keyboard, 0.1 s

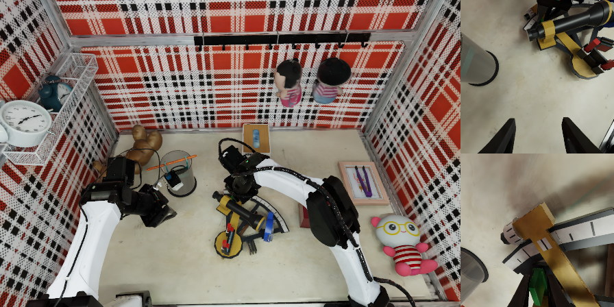R 7 829 499, -20 96 20, 63 28 -73, 20. L -189 700 379, 46 82 32, 58 -1 -82, 46. Camera 898, -1 77 64, 100 1 0

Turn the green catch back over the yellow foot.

R> r2
